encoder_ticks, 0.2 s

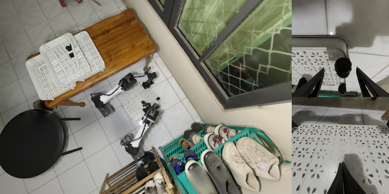R joints 22 170 78 23 -51 -61, 317 43 72, -9 81 -58, 100 8 -4, 0. L joints -5 172 126 -45 8 -94, 486 164 96, -3 -13 -99, 100 -2 -2, 72. Camera 236 -124 1402, 12 16 -98, 79 -62 0
2303,3980,2932,2306,1463,1353,0,1990,4010,3478,1540,2141,981,72

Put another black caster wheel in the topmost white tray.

2308,4006,2932,2301,1518,1355,0,1988,4046,3511,1545,2152,980,73
